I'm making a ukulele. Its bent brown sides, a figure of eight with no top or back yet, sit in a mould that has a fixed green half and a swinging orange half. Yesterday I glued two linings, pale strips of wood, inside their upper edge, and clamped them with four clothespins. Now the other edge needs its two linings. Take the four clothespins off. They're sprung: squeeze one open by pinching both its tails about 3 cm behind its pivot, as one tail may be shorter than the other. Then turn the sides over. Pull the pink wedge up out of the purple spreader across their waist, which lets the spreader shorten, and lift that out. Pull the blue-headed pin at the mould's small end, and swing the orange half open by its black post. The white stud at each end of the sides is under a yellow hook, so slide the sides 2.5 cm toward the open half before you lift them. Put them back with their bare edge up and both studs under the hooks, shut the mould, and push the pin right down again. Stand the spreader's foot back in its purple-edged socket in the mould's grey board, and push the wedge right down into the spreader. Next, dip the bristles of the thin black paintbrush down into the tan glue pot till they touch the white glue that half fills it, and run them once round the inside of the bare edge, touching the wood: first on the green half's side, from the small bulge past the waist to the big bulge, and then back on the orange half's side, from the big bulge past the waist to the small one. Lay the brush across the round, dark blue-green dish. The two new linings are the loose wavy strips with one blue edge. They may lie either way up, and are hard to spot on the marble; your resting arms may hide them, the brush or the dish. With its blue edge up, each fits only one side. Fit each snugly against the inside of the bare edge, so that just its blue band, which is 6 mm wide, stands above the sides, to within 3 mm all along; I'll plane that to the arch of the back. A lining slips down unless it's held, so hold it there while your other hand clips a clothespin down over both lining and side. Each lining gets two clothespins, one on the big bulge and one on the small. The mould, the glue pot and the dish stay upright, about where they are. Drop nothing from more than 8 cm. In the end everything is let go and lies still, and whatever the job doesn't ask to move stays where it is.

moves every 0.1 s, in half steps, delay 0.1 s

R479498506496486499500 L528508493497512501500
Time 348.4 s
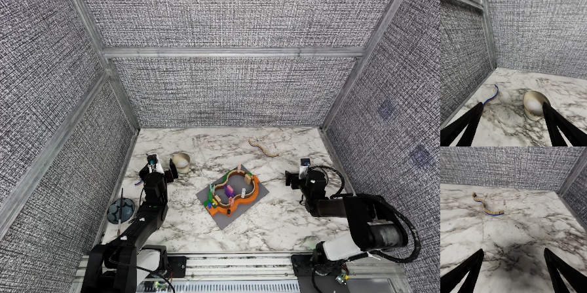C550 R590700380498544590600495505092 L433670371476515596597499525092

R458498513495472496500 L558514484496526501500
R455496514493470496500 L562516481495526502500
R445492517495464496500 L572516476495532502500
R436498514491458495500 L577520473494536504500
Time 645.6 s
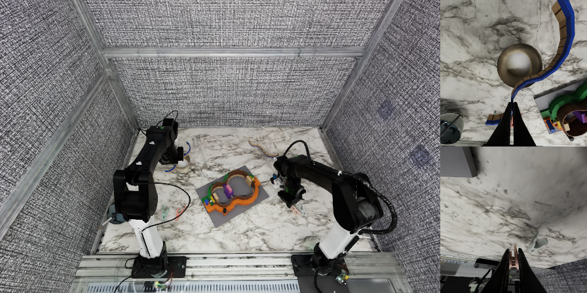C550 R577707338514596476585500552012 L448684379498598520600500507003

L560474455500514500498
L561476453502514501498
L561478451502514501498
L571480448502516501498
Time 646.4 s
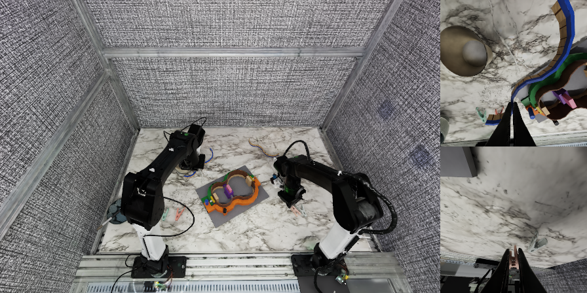C550 R577707338514596476585500552012 L472684370503598519599500488003

L552482459504514499498
L553484457506514500498
L552486454506514500498
L560486449506516500498
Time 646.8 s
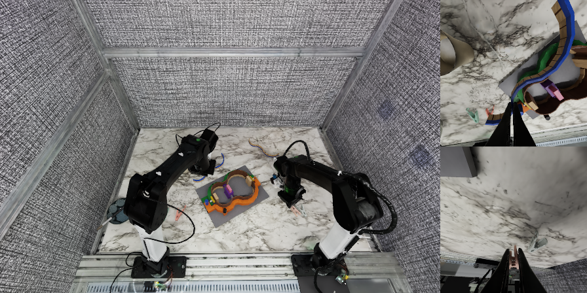C550 R577707338514596476585500552012 L483685365504598518598500479003

L550482458506514500498
L548484457506514500498
L547488455504514499498
L555492449504516499498
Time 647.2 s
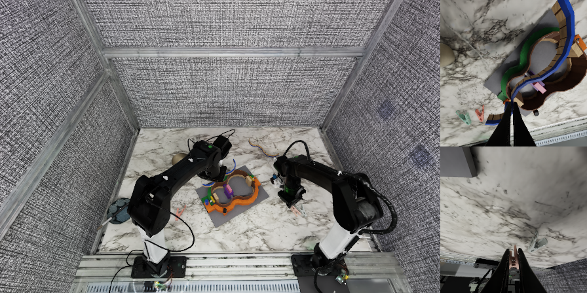C550 R577707338514596476585500552012 L494685359507598519595499469003

L543492455504514499498
L543498454504514499498
L540502457504514501498
L540504457504514501498
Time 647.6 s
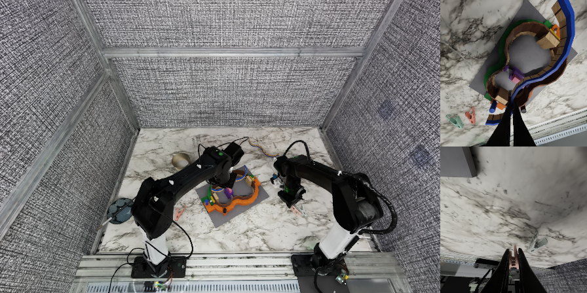C550 R577707338514596476585500552012 L504686353510598519592498460003

L537504460504512501498
L524506468501508503498
L504506482
L491506490
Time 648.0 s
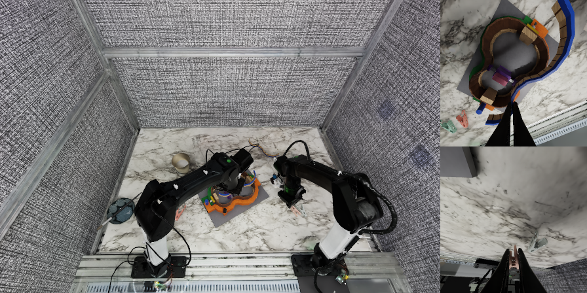C550 R577707338514596476585500552012 L511686348513597519589497454003

L487514494
L487522494
L486528493
L487520494
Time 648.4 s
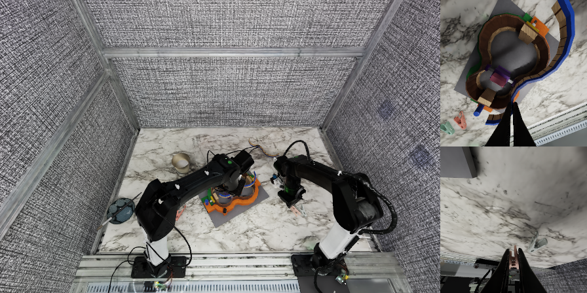C550 R577707338514596476585500552012 L511689347512597519589497454003

L489516496
L491516497504500501498
L489520496
L487520494
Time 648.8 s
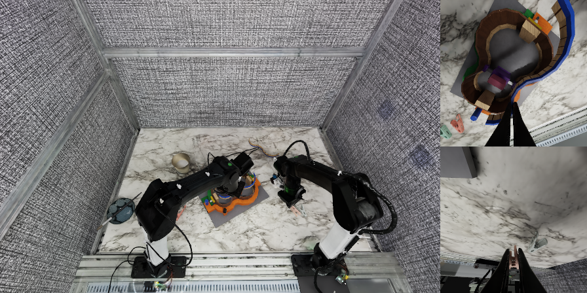C550 R577707338514596476585500552012 L511692347512597519589497454003

L491512497
L491506497
L489502496
L487502495
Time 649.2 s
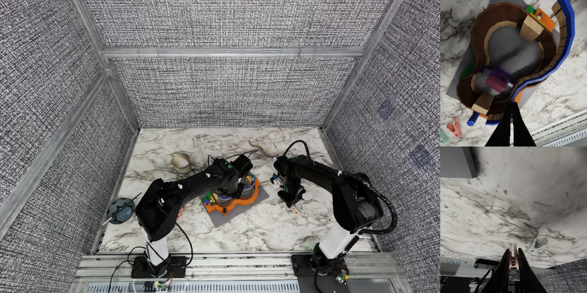C550 R577707338514596476585500552012 L511693348513597520589497454003

L486502493
L486502493
L486500493
L487498494
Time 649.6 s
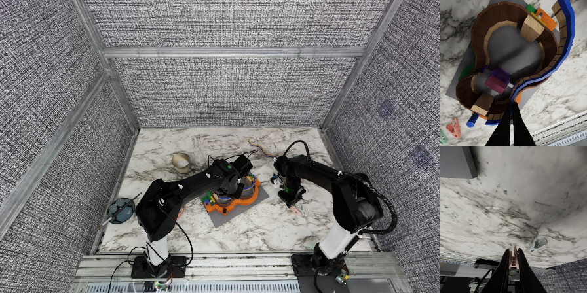C550 R577707338514596476585500552012 L510694348512597519589498455003

L491494497
L495492496
L497490497
L499488497
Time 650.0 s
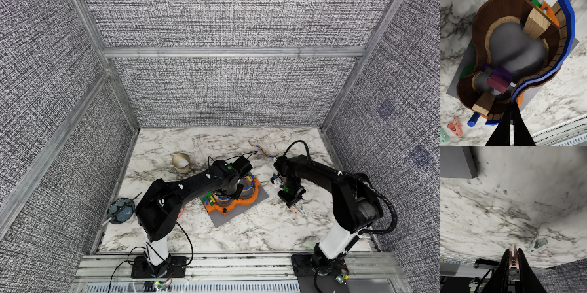C550 R577707338514596476585500552012 L509695347511597520589499455003

L499490497
L499494497
hold
hold
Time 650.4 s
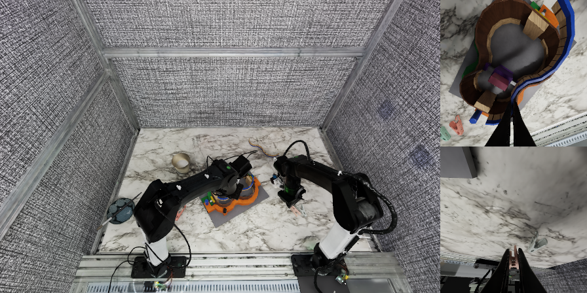C550 R577707338514596476585500552012 L509693347511597520589499455003

hold
R490500509497494516490
R480498516494486530490
R469496523494478542490
R466498524494472549490
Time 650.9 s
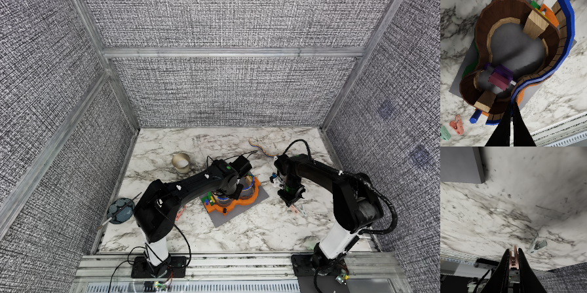C550 R575706341507597477583507555012 L509693347511597520589499455003

R462500523493468551490
R461502522495466551490
R461502522498466554490
R461500522500466555490
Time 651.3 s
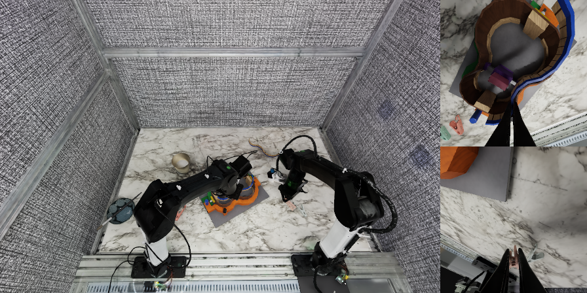C550 R571704345489597477571524566012 L509693347511597520589499455003

R459498526505468554490
R459496528506468555490
R458494530511468554490
R460494531513468555490
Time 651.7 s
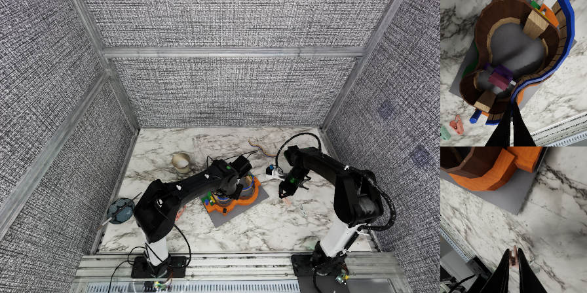C550 R567703349470593478554535576012 L509693347511597520589499455003

R462492531517468555490
R464490532519470555490
R465486534524472555490
R464484536525472555490
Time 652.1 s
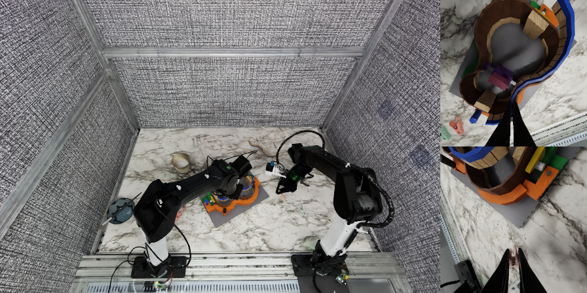C550 R563701353453586482535537586012 L509693347511597520589499455003

R466484537528474554490
R466484537531474553490
R471482536533476552490
R472478539536478550490
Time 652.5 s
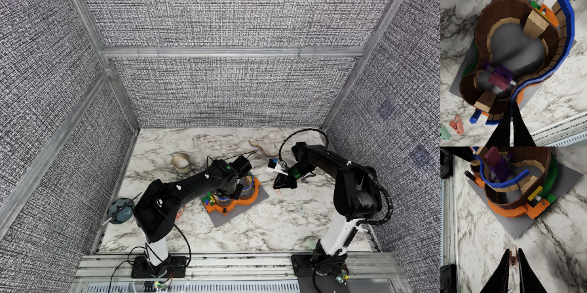C550 R560698358438577487517530594012 L509693347511597520589499455003

R474476540536478550490
R476476540538480549490
R478476539541482548490
R481476538541484548490
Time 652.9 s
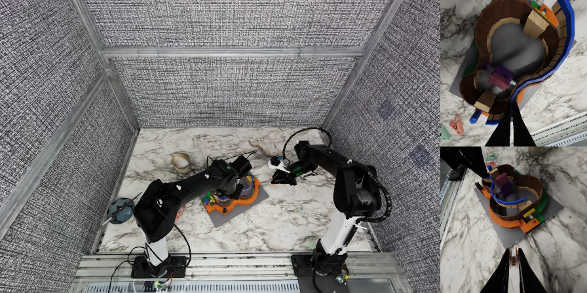C550 R557695364425566493503514599012 L509693347511597520589499455003

R484484528529488538490
R488494517516492527490
R493500508506496519490
R494502504501498515490
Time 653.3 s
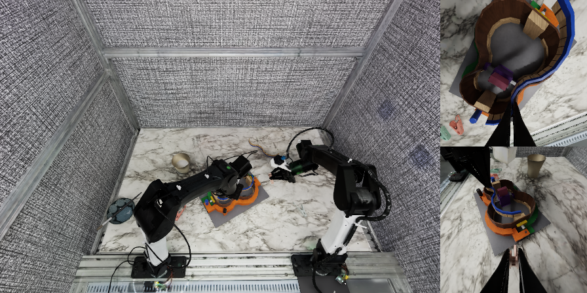C550 R556692367419558497497501600012 L509693347511597520589499455003

R496504505500498513490
R499506504498500512490
R499506504499500508490
hold
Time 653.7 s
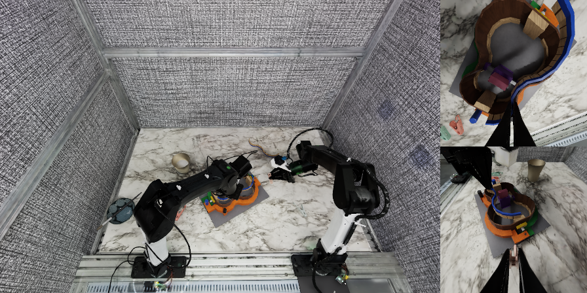C550 R556693367416555496496501600012 L509693347511597520589499455003

hold
hold
hold
hold
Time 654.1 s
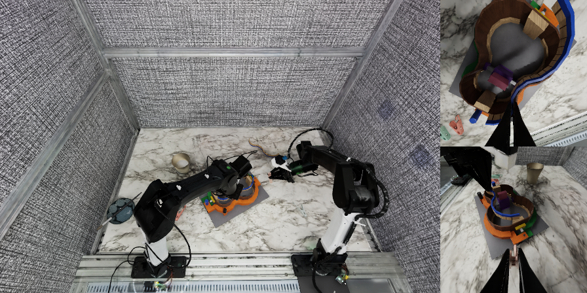C550 R555693368415553497496500600012 L509693347511597520589499455003

hold
L501506498
L499514496501502498498
L499518496501502496498
L498524493
L501520498502500494498
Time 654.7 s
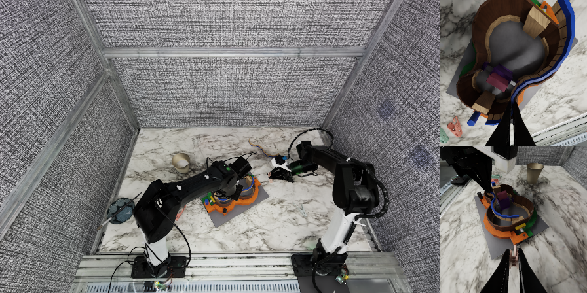C550 R555693368415553497496500600012 L509696346512597520589498454003

L504518501504500493498
L502510501504500495498
L501504503
L499500502503506497498
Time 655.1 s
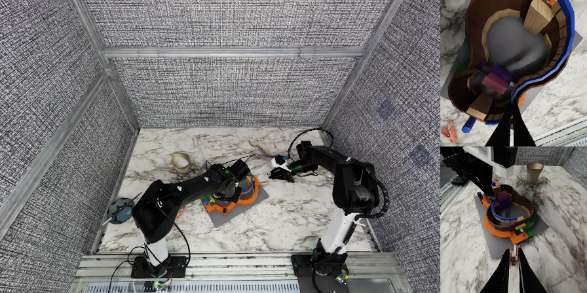C550 R555693368415553497496500600012 L509698346514597521589497454003

L494502498503510499498
L489502494502514501498
L487502494500516500498
L487504494499516502498
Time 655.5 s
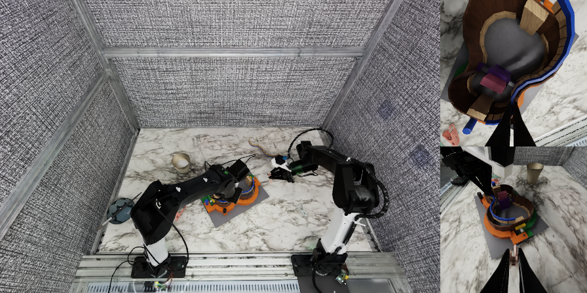C550 R555693368415553497496500600012 L509698346516597521586497449003

L486504493499518502498
L486504497499512502498
L488504498499506502498
L490504499
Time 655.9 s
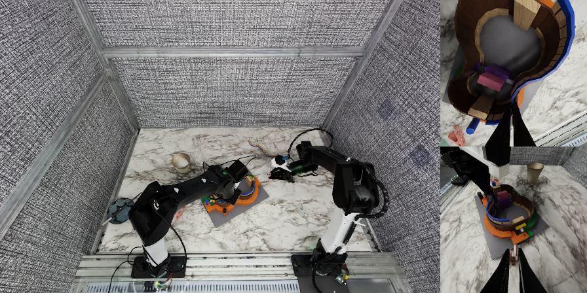C550 R555693367415553497496500600012 L508697345517597520582498443003

L492506499499502502498
L492506499
L492506497499502504498
L492506497499502504498
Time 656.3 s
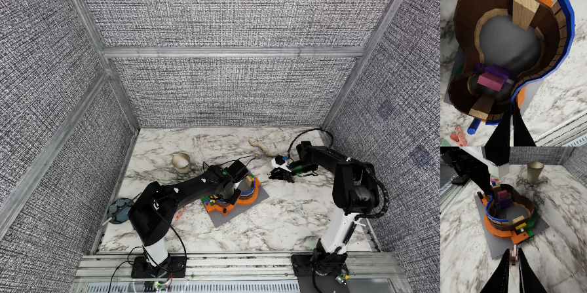C550 R555693367416554497496500600012 L508698345516597520581498442003

L494506498499502504498
L494506498496504505498
L495506496496504505498
L495506496496502507498
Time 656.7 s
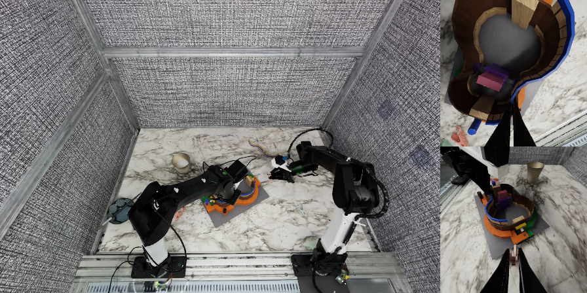C550 R555693367416554497496500600012 L508698345516597519580498441003

L495506496496504507498
L497506497496502507498
L498506499496502507498
L498506499496500507498
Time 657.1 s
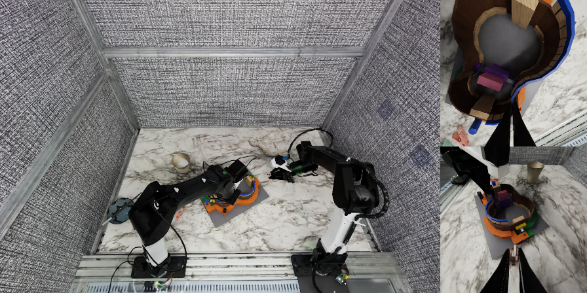C550 R555693367416554497496500600012 L508697345516597519580498440002

L498508499496498505498
L496508499498496506498
L497508501499496504498
L497506501499494504498
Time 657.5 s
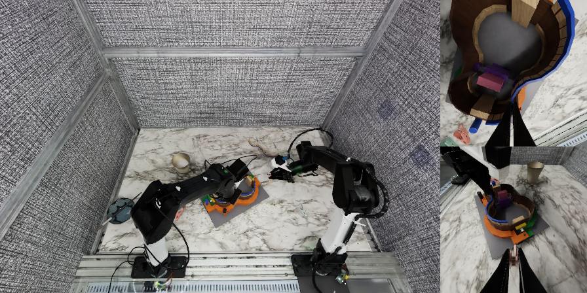C550 R555693367416554497496500600012 L508698345514597517580499440003

L497506501499494504498
L498506499499496504498
L498506499499498504498
L498506499499500504498
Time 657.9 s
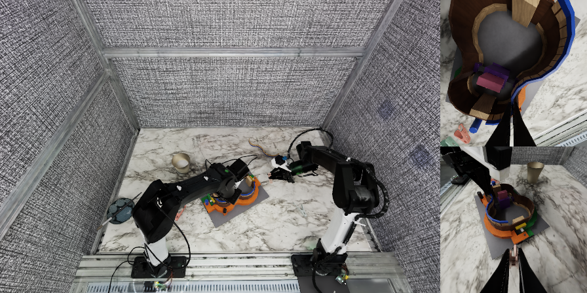C550 R555693367416554497496500600012 L508698345513598517580499441003

L498506499499502504498
L498506499
L499506497501504504498
L498504499501504504498
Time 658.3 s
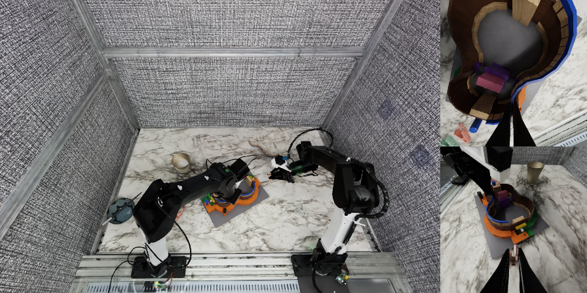C550 R555693367416554497496500600012 L508698345513598516580500441003

L496504499
L498504499
L498504499499500504498
L500504500
hold
